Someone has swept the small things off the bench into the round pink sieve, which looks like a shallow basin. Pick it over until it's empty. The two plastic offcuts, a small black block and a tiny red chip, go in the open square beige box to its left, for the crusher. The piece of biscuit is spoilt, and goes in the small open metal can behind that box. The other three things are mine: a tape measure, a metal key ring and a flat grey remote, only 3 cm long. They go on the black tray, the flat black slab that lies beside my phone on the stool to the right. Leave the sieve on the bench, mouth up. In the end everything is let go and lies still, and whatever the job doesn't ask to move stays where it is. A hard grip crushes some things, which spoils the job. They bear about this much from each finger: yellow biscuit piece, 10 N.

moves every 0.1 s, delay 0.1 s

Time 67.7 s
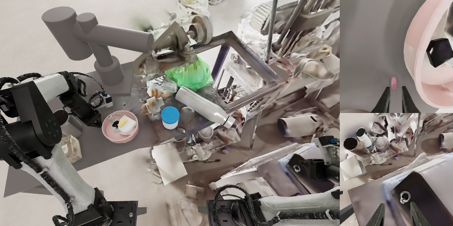C559 R629650283499585553600500503036 L421650322517598492576481438017

L501507501
L501506501
L501504502
L501502501
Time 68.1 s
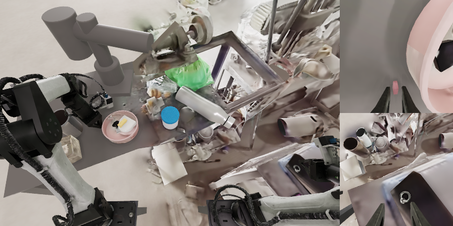C559 R629650283499585553600500503036 L421652322517598492576482438017

L502501501
hold
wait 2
L500501500500500500483
L500501500500499500483
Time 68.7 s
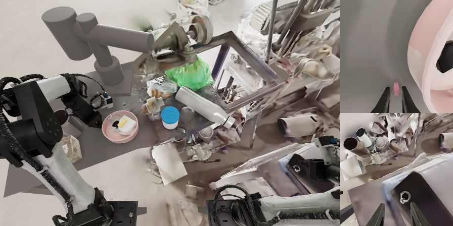C559 R629650283499585553600500503036 L421652323517598492576482438011

L500500500500499500495
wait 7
L500492500
L500484500
L499470500
L499457501
L497444490504495504497
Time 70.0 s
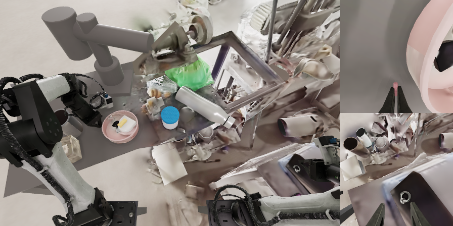C559 R629650283499585553600500503036 L421651323517598491577481439004

L496438477507489507497
L491441464508491507497
L483449460507494508497
L479464463505497507497
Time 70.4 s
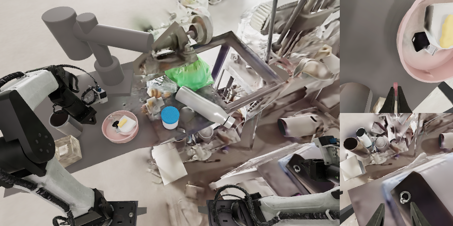C559 R629650283499585553600500503036 L420636318514599500581489443004

L475476462502504506497
L471481461502511506497
L470482463502514506497
L470483461502516506497
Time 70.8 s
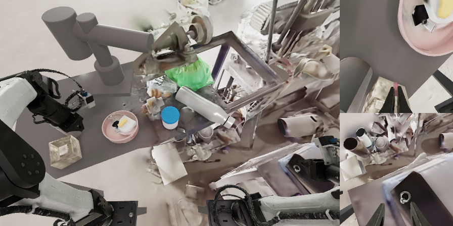C559 R629650283499585553600500503036 L413631308512599504583492444004

L471483461503519506497
L473484461502519506497
L476488464502518506497
L481492469501517505497
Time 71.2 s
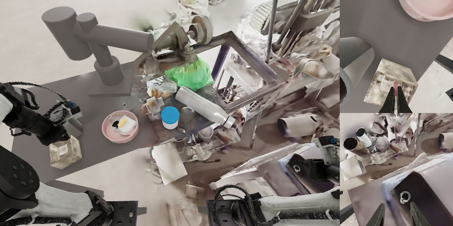C559 R629650283499585553600500503036 L404630297511599507576496435004

L484494473501515505497
L485493478501513505497
L489491484501511505497
L492493489501509506497
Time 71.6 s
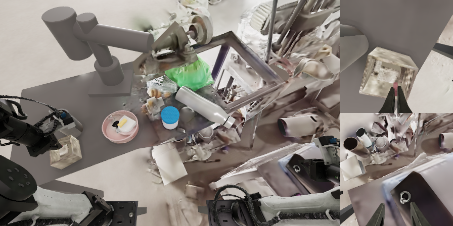C559 R629650283499585553600500503036 L400631290512599506569496428004

L495496493501507505497
L495498494501505506497
L493498496502503506497
L493499496502503506497
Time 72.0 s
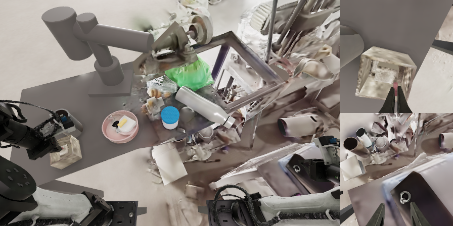C559 R629650283499585553600500503036 L400633289513599505566495425004

L492499497502502506497
L492496497501502506497
L492493498501502506497
L493491497501502506497
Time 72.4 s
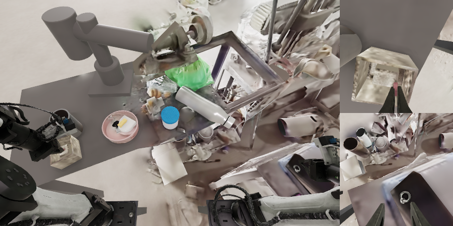C559 R629650283499585553600500503036 L400635289513599506566496425004

L494491497501502505497
L494491497501502505497
L494492496500502505497
L495493497500501504497
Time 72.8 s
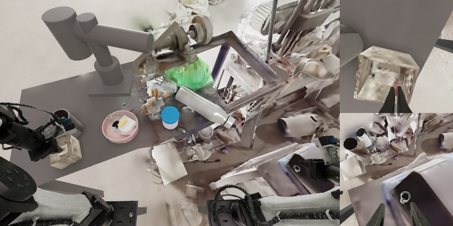C559 R629650283499585553600500503036 L399635289511599506565498424004

L497496498
L499498499
hold
hold
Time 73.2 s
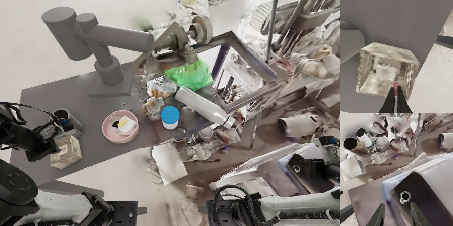C559 R629650283499585553600500503036 L398634288508599506564500423004

hold
L498505501
L496509502
L496511502
L497515502
L499518501
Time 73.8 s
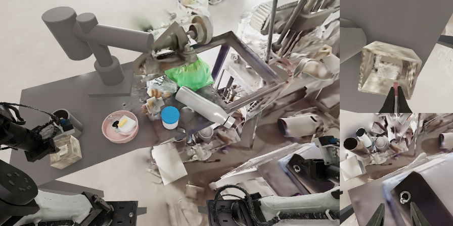C559 R629650283499585553600500503036 L397634288507600507565501424004

L500519501
L500519501
L500518501
L500519500
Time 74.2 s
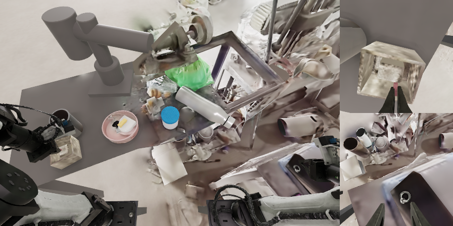C559 R629650283499585553600500503036 L397636288506600508565502424004

L501519500498500498497
L501517500498500497497
L501515500498500497497
L501514500498500497497
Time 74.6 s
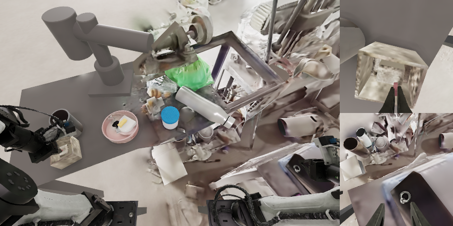C559 R629650283499585553600500503036 L397637288506600508564503424004

L501513500498500498497
L501513499498500497497
L502513499498500497497
L502510499498500498497
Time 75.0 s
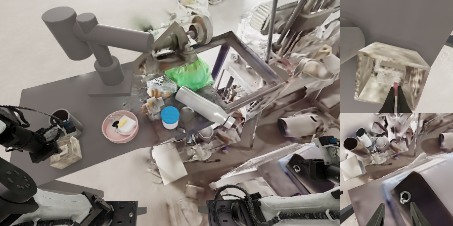C559 R629650283499585553600500503036 L396639289506600508564502424004

L502506500
hold
hold
hold
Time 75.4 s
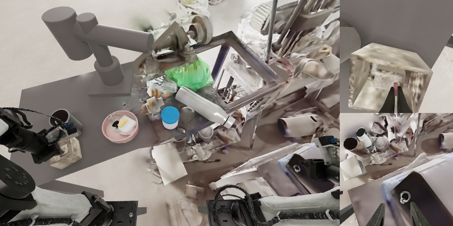C559 R629650283499585553600500503036 L397641288507600507565500424004

hold
L501500500500500499514
L500500499500500499513
L500500500500500499510
hold
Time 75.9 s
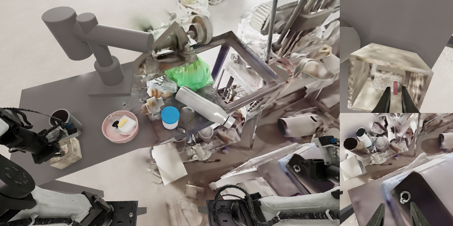C559 R629650283499585553600500503036 L397641288507600506565500424016

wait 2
L501493500
L501488500
L501479500
L500470501
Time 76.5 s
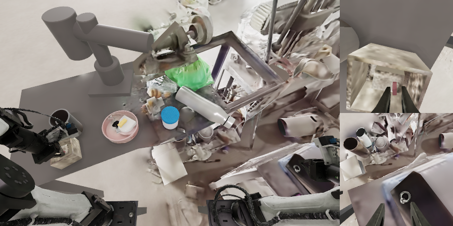C559 R629650283499585553600500503036 L397641288508600506565499424016

L513461509502499499500
L529455514503499497500
L542463518506496493518
L549472522510494490518
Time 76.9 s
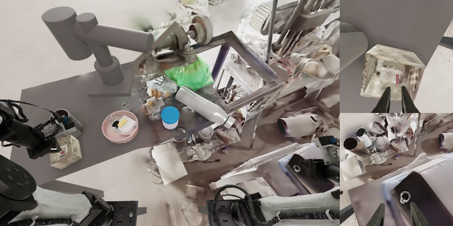C559 R629650283499585553600500503036 L399633291509599506564499423020

L546482519510492489510
L547489520511491487500
L549493521512490486500
L545493523514490487500
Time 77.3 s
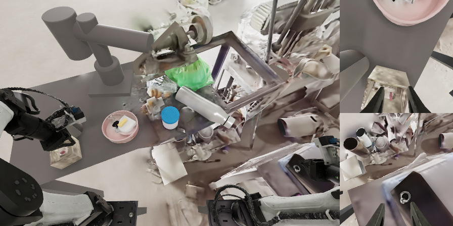C559 R629650283499585553600500503036 L412630297517598513567498426033

L543493528516490488500
L542492532518490489500
L540492532518490489500
L541492533518490489500
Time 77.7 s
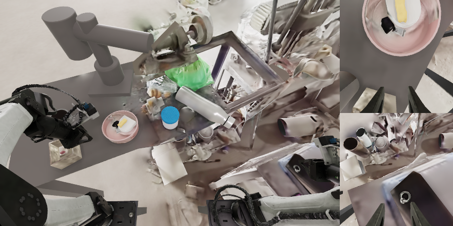C559 R629650283499585553600500503036 L425631302526594523572497431033

L540492535519489488500
L539491535519490489500
L534492534519491490500
L528492532518492491500
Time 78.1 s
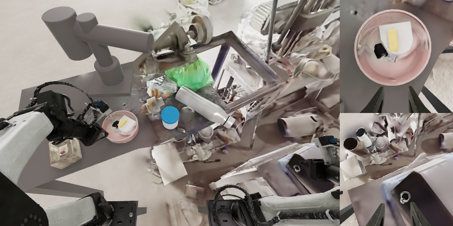C559 R629650283499585553600500503036 L437634307533588534577496436033

L524492530517493492500
L520490527516494493500
L516487524515495494500
L510487521514497496500
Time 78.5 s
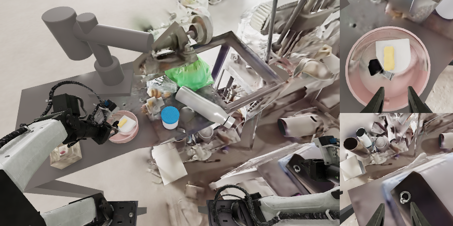C559 R629650283499585553600500503036 L444638312535584542580496441033

L507489518512498497500
L506491515511500498500
L506493513509500498500
L506495511509501498500
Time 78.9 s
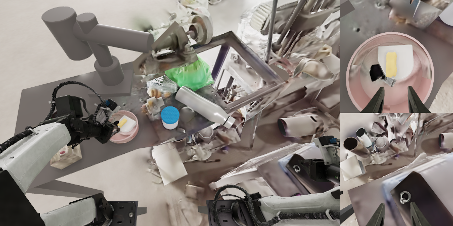C559 R629650283499585553600500503036 L444639314534582547582498443033

L506497511508501498500
L506496510507501497500
L506493510507501497500
L506493510506501497500
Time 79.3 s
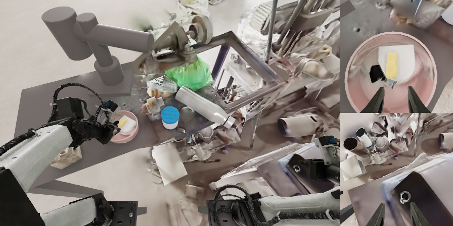C559 R629650283499585553600500503036 L444640314534581548582500443033

L506493509506501497500
L506493508506501498500
L506493508505501498500
L506493507505501498500
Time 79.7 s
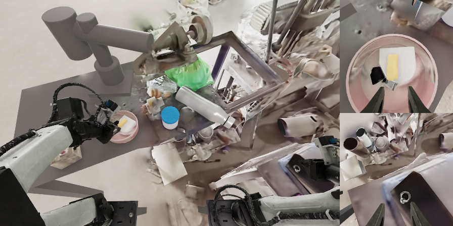C559 R629650283499585553600500503036 L445640315534580550582500443033

L504494506504501498500
L502495504
L501497501
hold
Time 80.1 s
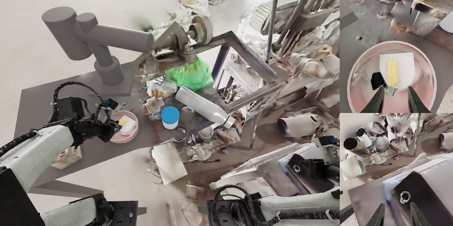C559 R629650283499585553600500503036 L446638317536577552582500442033

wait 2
L501500505
L502500511
L503505513
L501508514
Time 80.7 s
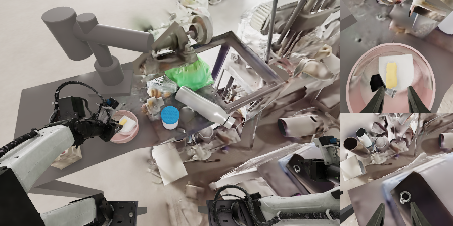C559 R629650283499585553600500503036 L447639317537577552581500442033

L498507513
L497506510
L496507508501498502500
L496510506
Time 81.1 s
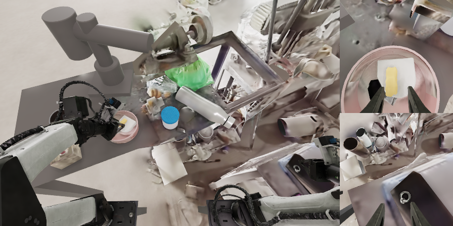C559 R629650283499585553600500503036 L448640319538576552581500442033

L496512504
L497514502498498502500
L497513501498499502500
L496511501498499502500
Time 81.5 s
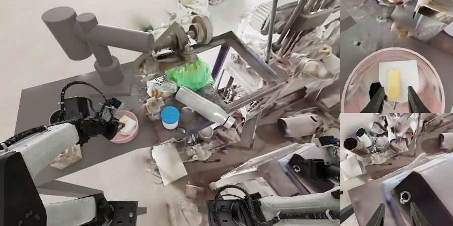C559 R629650283499585553600500503036 L448642320538576554581500442033

L496510501498499502500
L496508500498499502500
L496508500498499502500
L496508499497499502500
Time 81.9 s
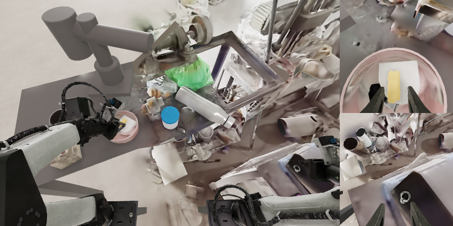C559 R629650283499585553600500503036 L448642321538575554581501442033

L496508499497499502500
L496507499498499502500
L496504500
L497502500
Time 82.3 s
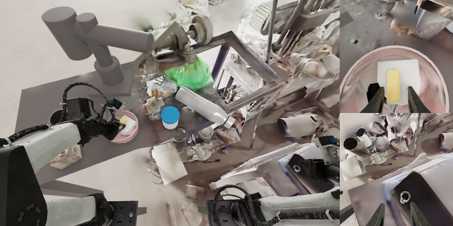C559 R629650283499585553600500503036 L448644320538576552582500442033

L497502500
L498501500
hold
hold
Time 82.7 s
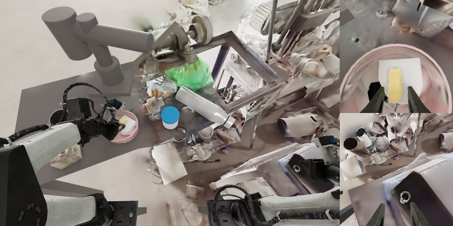C559 R629650283499585553600500503036 L447644320536577552582500443033

hold
L500500500500500500484
L500500500500500500484
L500500500500500500491
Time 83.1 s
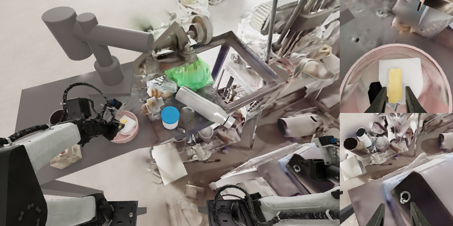C559 R629650283499585553600500503036 L447644320536577552582500443023

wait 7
L500494500
L500488500
L500478500
L500468500
L490449501
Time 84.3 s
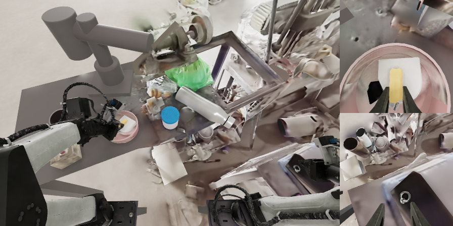C559 R629650283499585553600500503036 L447643320536578551582499443019

L481435501
L469435498496503504500
L463441491490507505500
L464459484483512508500
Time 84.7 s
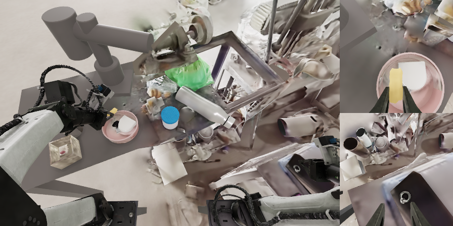C559 R629650283499585553600500503036 L438625324532578554583506444019

L465480477477514509500
L480497473478512506500
L478499472478512508500
L473495474479513511500
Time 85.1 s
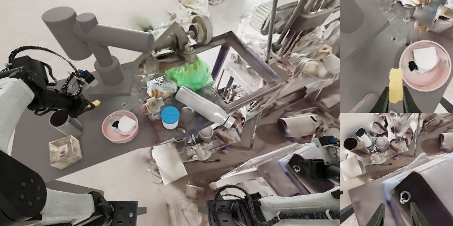C559 R629650283499585553600500503036 L426616325528587541576506436019

L462490480479514515500
L458490479479514517500
L459492476477515517500
L459492474477515518500
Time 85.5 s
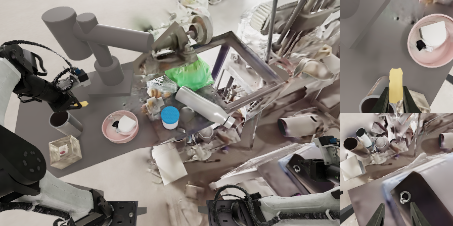C559 R629650283499585553600500503036 L414614325517595525567507426019

L458492474477514518500
L458492474478513518500
L470493475482510513500
L474496476483509512500
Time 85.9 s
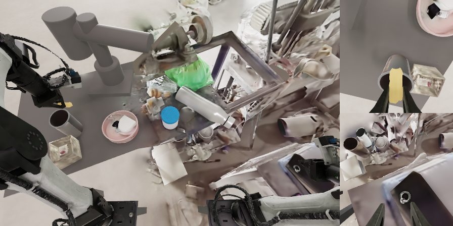C559 R629650283499585553600500503036 L401612324500600509556508418019

L477498477484508511500
L476498481486507510500
L479498483487506509500
L486501483490504505500
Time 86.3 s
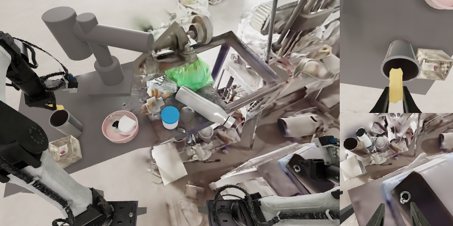C559 R629650283499585553600500503036 L394612322489599500549505413019

L492504484492502503500
L496506485493501501500
L497509487494501501500
L497508489495500501500
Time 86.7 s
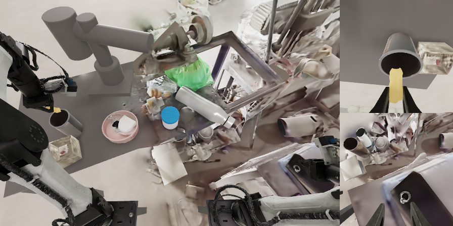C559 R629650283499585553600500503036 L392614320486599496547503412019

L497507490496500501500
L497504491497500501500
L497501491497500501500
L498498491497500501500
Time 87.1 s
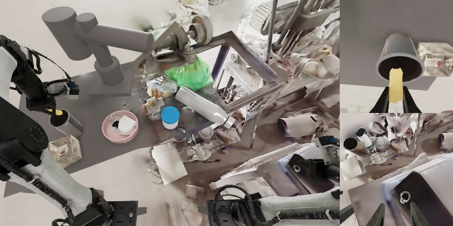C559 R629650283499585553600500503036 L391617320485599494546502411019

L498496490497500500500
L499496489497500500500
L499496489496500500500
L500497490497500500500
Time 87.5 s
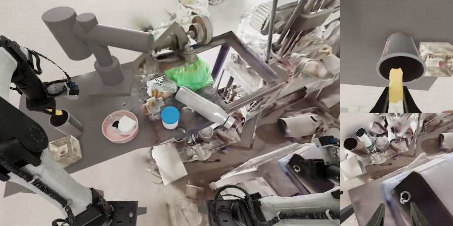C559 R629650283499585553600500503036 L391618320485599495546502411019

L501497491497500500500
L502497492
L502497493
L502497496
